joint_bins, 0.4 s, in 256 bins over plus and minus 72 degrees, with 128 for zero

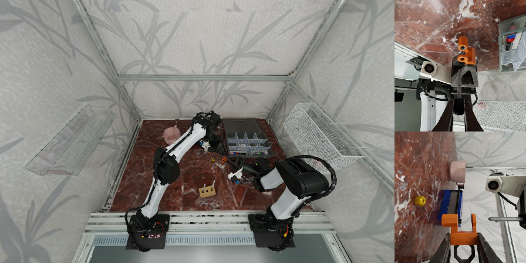R joints 9 104 15 80 -50 -97, 302 -123 106, 51 86 -9, 4 8 100, 29. L joints -40 131 133 -78 41 -109, 301 -89 184, -29 -61 -73, 90 -43 0, 12. Camera -45 55 798, 63 1 -77, 0 -100 -1

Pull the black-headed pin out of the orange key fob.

128 128 128 129 128 128 0 129 129 136 119 126 132 0
